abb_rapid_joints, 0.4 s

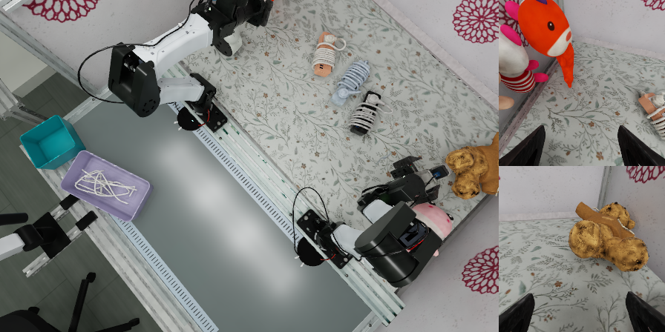R joints -1 89 12 60 16 2, 354 -353 88, 92 -29 -27, -29 -96 7, 92. L joints 7 55 37 -14 -8 -7, 317 364 192, 83 24 -50, 30 -95 2, 77. Camera -120 -74 864, 11 13 -99, 74 -67 0
T_ROB_R: MoveAbsJ [-1.0,88.9,12.2,59.6,16.4,1.6], vmax, fine, tool0;
T_ROB_R: g_MoveTo 92.4;
T_ROB_L: MoveAbsJ [6.7,54.5,36.6,-13.6,-8.4,-6.8], vmax, fine, tool0;
T_ROB_L: g_MoveTo 76.6;

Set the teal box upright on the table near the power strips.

T_ROB_L: MoveAbsJ [23.5,58.1,64.7,-75.5,-1.5,-3.9], vmax, fine, tool0;
T_ROB_L: g_MoveTo 50.8;
